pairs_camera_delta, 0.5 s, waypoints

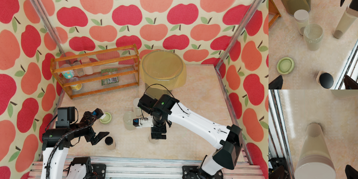R 112 194 763, 2 56 83, 2 -83 56, 95. L -156 172 727, 63 3 77, 54 70 -47, 95. Camera 919, -2 -57 -82

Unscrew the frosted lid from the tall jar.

R: position x=+0 y=+0 z=+0 rotation rx=-0.1 ry=+0.0 rz=+0.0 grip=-41 | L: position x=-1 y=+0 z=+0 rotation rx=-0.2 ry=+0.1 rz=+0.2 grip=+1
